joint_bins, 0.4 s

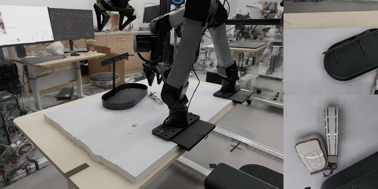R joints 59 114 92 -66 8 -103, 219 86 80, 13 -5 -99, 32 95 -1, 43. L joints 12 76 99 -83 6 12, 275 271 318, 52 0 -86, -2 -100 -1, 92. Camera -306 743 327, 64 -69 -34, -74 -68 0

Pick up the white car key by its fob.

138 128 114 142 128 135 118 128 128 128 128 128 128 255
